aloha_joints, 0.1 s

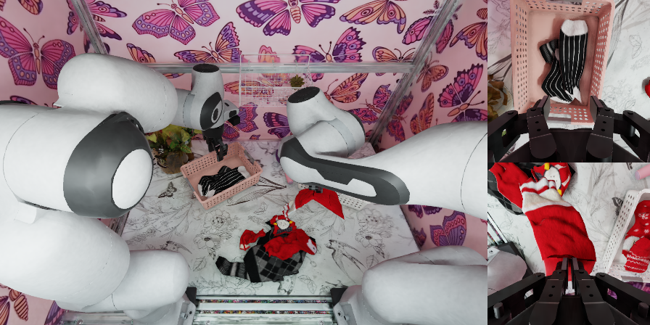R joints 14 -29 20 -151 -4 110 -86, 287 -163 268, -8 -31 -95, 96 -29 1, 4. L joints 3 -5 -20 -137 -2 131 -8, 462 169 227, -1 1 -100, -79 -61 0, 50. Camera -136 61 890, 64 1 -77, 1 -100 0
[0.060, -0.092, -0.349, -2.383, -0.028, 2.282, -0.136, 0.58, 0.243, -0.510, 0.344, -2.636, -0.062, 1.917, -1.505, 0.05]

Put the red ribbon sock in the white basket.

[0.060, -0.126, -0.342, -2.410, -0.060, 2.288, -0.103, 0.58, 0.235, -0.494, 0.342, -2.610, -0.071, 1.894, -1.511, 0.00]
